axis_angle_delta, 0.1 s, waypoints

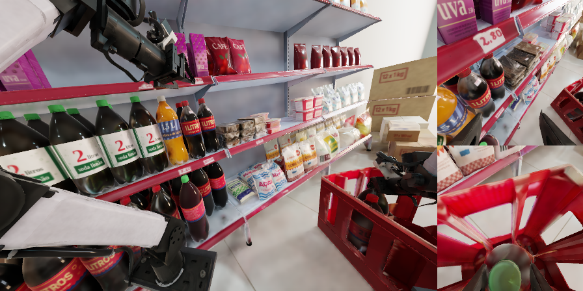R 447 -422 140, 78 -4 -62, -4 -100 0, 44. L 223 259 676, 91 -16 -38, -17 -98 0, 60. Camera -148 68 590, 91 29 -30, 25 -95 -18

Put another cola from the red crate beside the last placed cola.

right rotation: 0.50 0.37 0.78 0.7; gripper: 4.5
left position: -0.1 0.1 0.0; rotation: -0.38 -0.72 0.58 0.5; gripper: 6.0
